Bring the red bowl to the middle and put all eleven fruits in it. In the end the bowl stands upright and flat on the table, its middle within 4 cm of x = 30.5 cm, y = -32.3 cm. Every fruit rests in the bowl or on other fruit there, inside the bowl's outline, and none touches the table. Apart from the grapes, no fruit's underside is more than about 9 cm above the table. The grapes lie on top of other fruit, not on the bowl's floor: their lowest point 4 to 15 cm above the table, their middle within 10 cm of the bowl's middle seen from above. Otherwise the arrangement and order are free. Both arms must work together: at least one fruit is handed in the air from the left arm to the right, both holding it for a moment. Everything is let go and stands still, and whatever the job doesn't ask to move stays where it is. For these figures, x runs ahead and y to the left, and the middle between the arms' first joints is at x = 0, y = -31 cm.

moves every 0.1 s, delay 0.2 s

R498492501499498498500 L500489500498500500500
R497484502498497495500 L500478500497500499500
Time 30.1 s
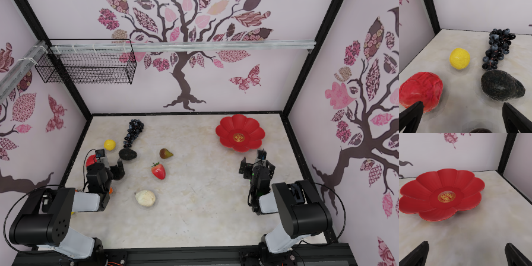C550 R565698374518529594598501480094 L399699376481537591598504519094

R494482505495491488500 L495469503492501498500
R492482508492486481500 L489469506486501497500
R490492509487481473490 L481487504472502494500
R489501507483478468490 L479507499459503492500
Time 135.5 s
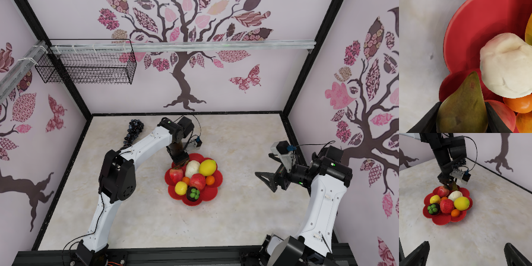C550 R554652341431544558565502576092 L480704375507600506548502412048

L501495500
L501495501
L501495501
L501495501
L501496501
L501496501
L501498500
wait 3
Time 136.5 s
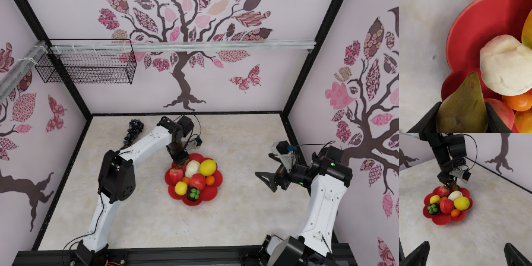C550 R554652341431544558565502576092 L481703376508599507548502412048

hold
L500501500500500500514
L500501500500500500513
L500501499500500500508
hold
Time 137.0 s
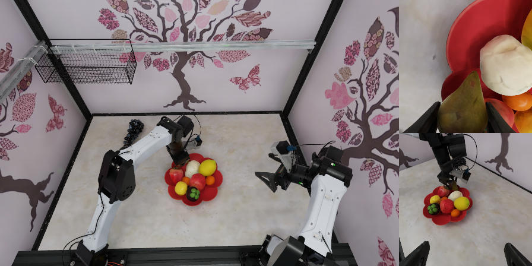C550 R554652341431544558565502576092 L481703376508599507548503412057

L499502499
L499502498
L498492497
L497481496500501501500
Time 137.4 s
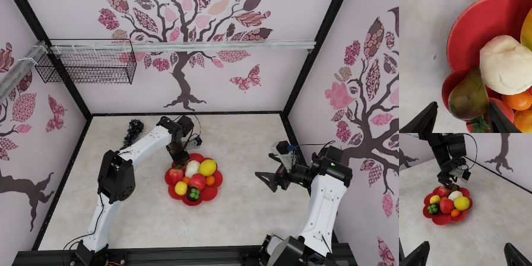C550 R554652341431544558565502576092 L481702376508599507548503412061

L493460496501503501500
L489441497502504501500
L464451503505512503500
L437472508506518506500
L415498512506522510508
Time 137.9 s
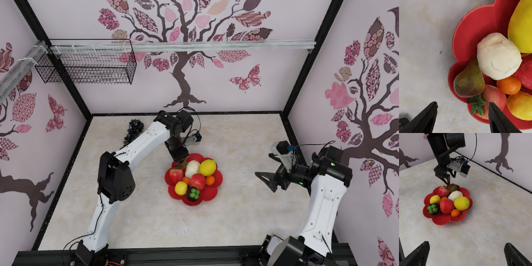C550 R554652341431544558565502576092 L480691376508599510546505411061

L413509523508525510508
L421513529511528509511
L427511531512530508507
L429508532513531508509
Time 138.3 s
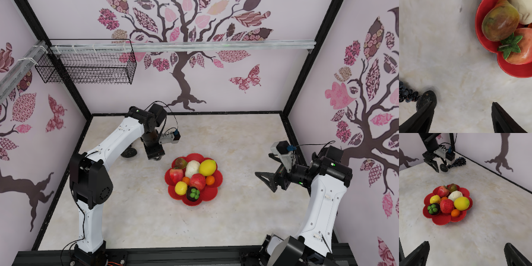C550 R554652341431544558565502576092 L452687377501599512532511406070

L428505533513532507506
L434507531513531507500
L440509528512530507500
L464516522510528506500
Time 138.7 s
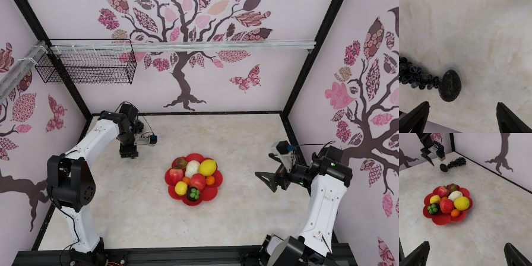C550 R554652341431544558565502576092 L426690383498598521509521403080

L484521517509526504500
L499516513507520502500
L505507512506513500500
L507499512506508498500
